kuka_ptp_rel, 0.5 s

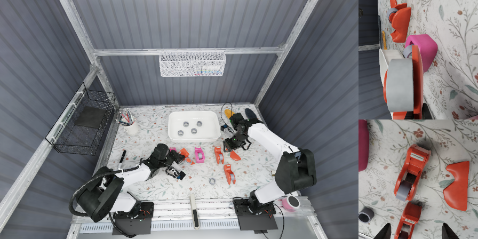R joints 13 90 69 -65 -8 -9, 275 -218 122, 3 16 -99, 38 -92 -14, 54. L joints -36 77 25 18 23 104, 243 49 93, 37 -76 -53, -26 46 -85, 9. Camera -121 66 886, 63 0 -77, -2 -100 -1

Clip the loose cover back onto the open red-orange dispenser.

R: PTP_REL {A1 -5.42, A2 3.01, A3 -3.67, A4 5.87, A5 4.74, A6 -2.69}
R: GRIP(54.0)
L: GRIP(0.0)
